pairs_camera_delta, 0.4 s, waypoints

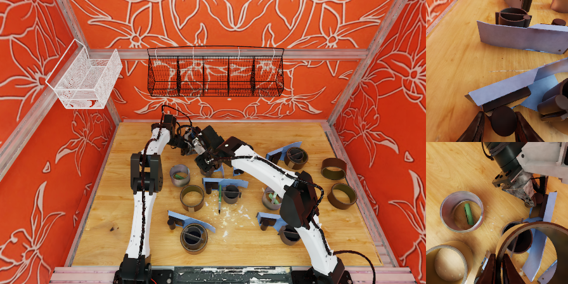R -44 77 917, -38 21 90, 69 -58 43, 9. L -59 28 1078, 84 28 46, 10 77 -63, 34. Camera 894, 0 -64 -77

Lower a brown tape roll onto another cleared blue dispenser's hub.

R: position x=-17 y=+0 z=+16 rotation rx=-0.4 ry=-3.7 rz=-0.5 grip=-9 | L: position x=+0 y=+0 z=+0 rotation rx=+0.0 ry=+0.1 rz=+0.0 grip=-34
